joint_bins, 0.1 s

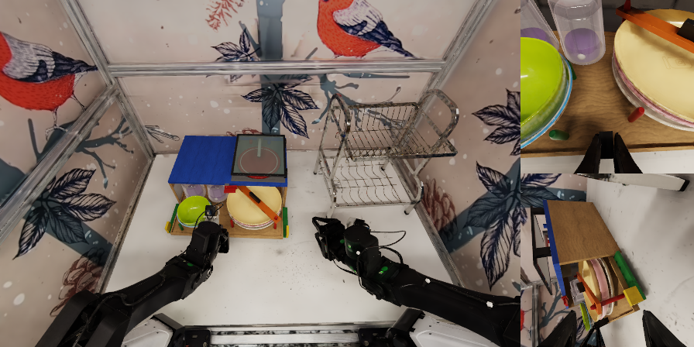R joints 37 67 19 22 8 93, 289 -116 123, 79 42 -44, -39 -22 -90, 57. L joints -26 72 20 16 -16 -14, 312 203 81, 81 -8 -58, -9 -100 2, 12. Camera -48 61 797, 64 0 -77, -1 -100 -1

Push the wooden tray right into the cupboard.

128 128 128 128 128 128 164 131 142 133 142 129 131 0
